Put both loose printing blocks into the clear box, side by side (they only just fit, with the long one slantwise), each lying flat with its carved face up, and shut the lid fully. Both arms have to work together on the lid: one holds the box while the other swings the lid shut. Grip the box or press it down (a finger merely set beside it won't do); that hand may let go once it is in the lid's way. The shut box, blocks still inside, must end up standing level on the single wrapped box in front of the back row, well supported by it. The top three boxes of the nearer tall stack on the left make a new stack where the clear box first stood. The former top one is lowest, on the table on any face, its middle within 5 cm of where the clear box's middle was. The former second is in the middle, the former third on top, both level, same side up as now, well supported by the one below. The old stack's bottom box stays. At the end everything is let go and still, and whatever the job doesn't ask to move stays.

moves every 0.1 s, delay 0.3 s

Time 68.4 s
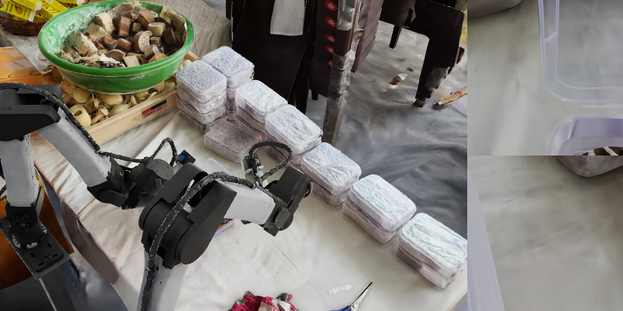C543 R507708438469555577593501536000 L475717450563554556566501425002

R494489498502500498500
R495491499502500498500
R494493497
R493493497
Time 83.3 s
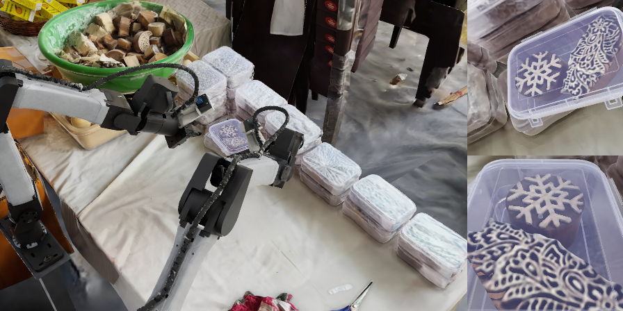C543 R505712482454543578587503549088 L477689478559559555537541416026

R497489517508496501490
R497489516508496501490
R496489513508496501490
R495489510508496501490
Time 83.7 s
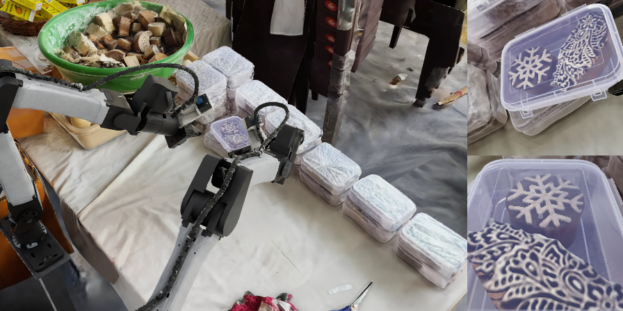C543 R506713486455543578587503549088 L477689478559559555537541416026

R495489508507496501490
R495489508507496501490
R495489508508496501490
R495489508508496501490
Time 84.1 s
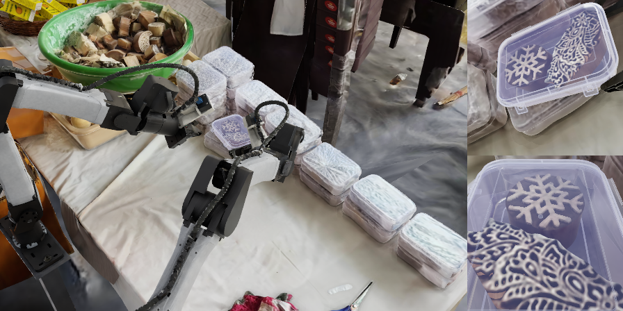C543 R507713487455542579588503548088 L477689478559559555537541416026

R495489507508496501490
R496488506507496500490
R497489504506496500490
R498490503504497500490
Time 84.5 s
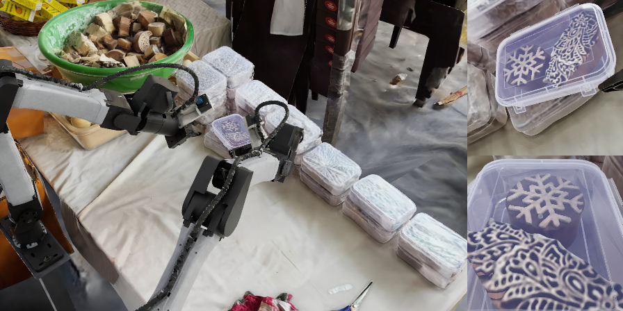C543 R506713488455541579587503548088 L477689478559559555537541416026

R499494501503498500490
hold
R500503498
R501504498
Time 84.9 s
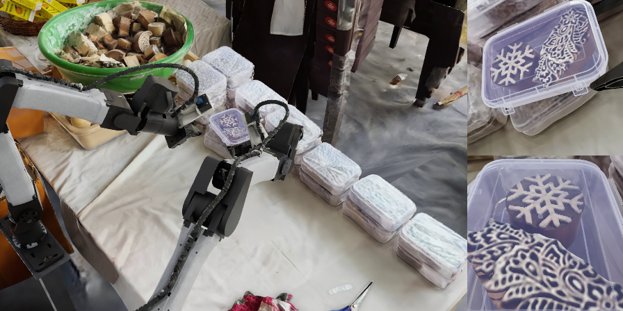C543 R505709489452536580586500552088 L477689478559559555537541416026

R501504498
R501504498
R501504498
R501504498
R500504498
R500504498
R500503499
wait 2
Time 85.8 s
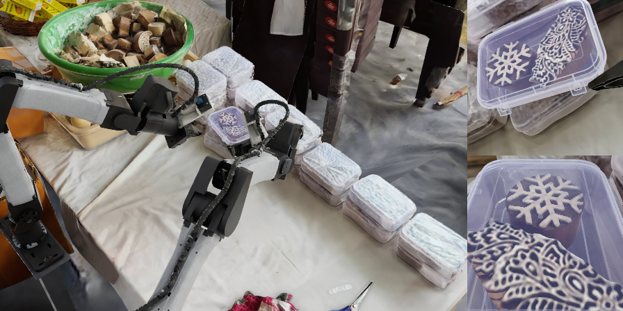C543 R505710489451536580585501552088 L477689478559559555537541416026

hold
R501502502
R501504504
R502505505
R502506505
R502505506
R502500505
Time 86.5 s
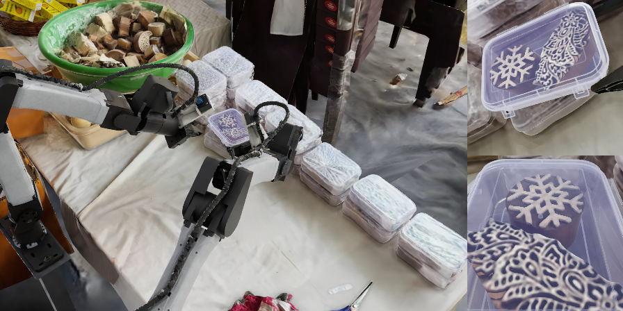C543 R505712489451537579585502552088 L477689478559559555537541416026

R502499506
R502501505
R502501505
R502504505
